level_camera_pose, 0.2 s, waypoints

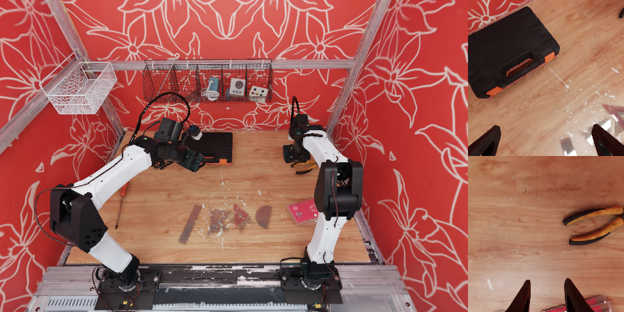R 242 718 619, 0 94 33, 100 0 1, 36. L -159 640 565, 35 78 52, 82 0 -57, 93. Camera 848, 0 74 67, 100 0 0
R560679405500594533600500501036 L460660391535578552582500443093

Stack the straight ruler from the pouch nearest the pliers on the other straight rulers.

L460660392536578552582500443093
